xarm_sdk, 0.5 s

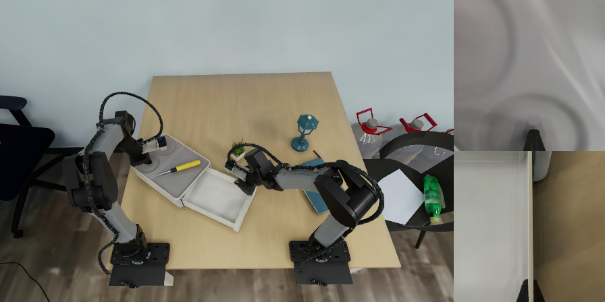R 255 -34 43, 27 57 -78, 90 -43 0, 3. L 327 313 94, 8 -23 -97, -94 -35 1, 0. Camera -195 -15 930, 56 2 -83, -1 -100 -3
right.set_servo_cartesian([255.5, -34.3, 42.8, -179.9, -39.0, 64.4])
right.set_gripper_position(26)
left.set_servo_cartesian([326.6, 313.0, 94.3, 179.6, -14.2, -69.5])
left.set_gripper_position(0)

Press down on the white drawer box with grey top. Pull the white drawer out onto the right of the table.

right.set_servo_cartesian([236.7, -58.7, 45.9, -179.8, -38.7, 64.0])
right.set_gripper_position(0)
left.set_servo_cartesian([325.3, 312.9, 87.4, 179.8, -13.8, -69.6])
